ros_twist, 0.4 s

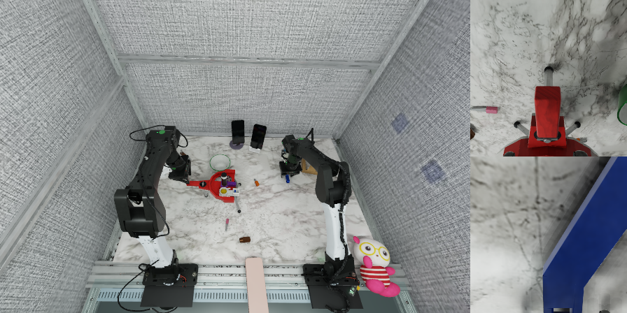R 451 -212 18, 0 -1 -100, 10 -99 1, 43. L 332 263 181, 0 -25 -97, 100 -3 1, 37. Camera -100 82 882, 62 -2 -79, 0 -100 2

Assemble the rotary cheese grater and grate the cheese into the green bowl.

right_twist: {linear: {x: 0.001, y: 0.001, z: -0.001}, angular: {x: -0.01, y: 0.00, z: 0.01}}
right_gripper: {position: 0.000}
left_twist: {linear: {x: 0.000, y: 0.000, z: 0.000}, angular: {x: 0.00, y: 0.00, z: 0.00}}
left_gripper: {position: 0.037}
